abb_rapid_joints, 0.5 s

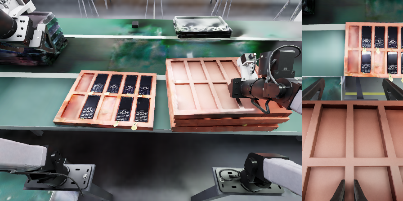R joints -1 57 36 -22 -2 -3, 303 -304 133, 72 3 -69, 5 -100 0, 15. L joints 12 77 99 -84 6 11, 280 353 305, 47 0 -88, -2 -100 0, 92. Camera -98 8 544, 62 1 -78, 2 -100 0
T_ROB_R: MoveAbsJ [-1.0,57.0,35.7,-22.0,-1.8,-3.1], vmax, fine, tool0;
T_ROB_R: g_MoveTo 14.7;
T_ROB_L: MoveAbsJ [11.9,77.2,99.1,-83.7,6.5,11.3], vmax, fine, tool0;
T_ROB_L: g_MoveTo 92.0;

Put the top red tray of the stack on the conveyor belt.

T_ROB_R: MoveAbsJ [-0.5,65.8,53.8,-26.6,-1.3,-2.1], vmax, fine, tool0;
T_ROB_R: g_MoveTo 0.0;
